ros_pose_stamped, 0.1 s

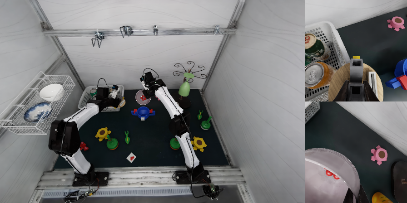R 513 -45 214, 56 15 -81, 51 -84 20, 5. L 485 187 177, 70 -31 -64, -41 -91 -1, 20. Camera -135 -60 882, 65 -1 -76, -2 -100 0
right_pose: {position: {x: 0.5128, y: -0.0451, z: 0.2138}, orientation: {x: 0.910, y: 0.282, z: 0.304, w: 0.015}}
right_gripper: {position: 0.0049}
left_pose: {position: {x: 0.4845, y: 0.1866, z: 0.1768}, orientation: {x: 0.886, y: -0.193, z: 0.413, w: 0.086}}
left_gripper: {position: 0.0198}

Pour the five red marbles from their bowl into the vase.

right_pose: {position: {x: 0.5258, y: -0.0392, z: 0.2198}, orientation: {x: 0.901, y: 0.276, z: 0.333, w: 0.011}}
right_gripper: {position: 0.0000}
left_pose: {position: {x: 0.4846, y: 0.1868, z: 0.1767}, orientation: {x: 0.886, y: -0.192, z: 0.413, w: 0.086}}
left_gripper: {position: 0.0000}
